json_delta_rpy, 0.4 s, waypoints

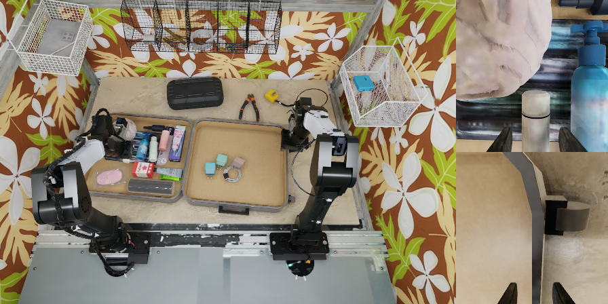R 350 -293 59, 4 16 -99, -9 -98 -16, 33. L 338 337 59, 43 -3 -90, -8 -100 0, 42. Camera -150 -43 958, 47 -2 -88, 0 -100 2

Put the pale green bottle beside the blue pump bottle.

{"right": {"position": {"x": -17.3, "y": -16.1, "z": 64.6}, "rotation": {"roll": -0.3, "pitch": -1.3, "yaw": 0.1}, "grip": 0.37}, "left": {"position": {"x": -19.0, "y": -2.2, "z": 67.5}, "rotation": {"roll": 0.3, "pitch": 1.0, "yaw": -0.4}}}
